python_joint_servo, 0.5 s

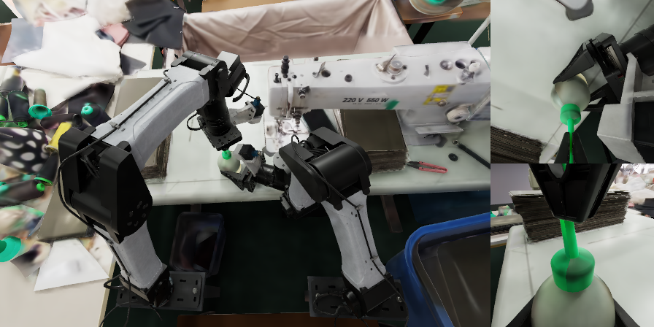R joints 30 133 37 86 -39 -5, 329 80 34, 36 92 -13, 93 -37 -2, 63. L joints -24 111 97 -77 1 33, 332 81 127, -1 -1 -100, -84 -55 2, 4. Camera -1 -27 693, 45 8 -89, 4 -100 -7
right.servo_j([0.519, 2.316, 0.649, 1.503, -0.673, -0.088])
right.gripper.move(0.063)
left.servo_j([-0.415, 1.933, 1.696, -1.341, 0.014, 0.568])
left.gripper.move(0.004)

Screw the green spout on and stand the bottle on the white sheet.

right.servo_j([0.519, 2.316, 0.649, 1.504, -0.673, -0.088])
right.gripper.move(0.076)
left.gripper.move(0.000)
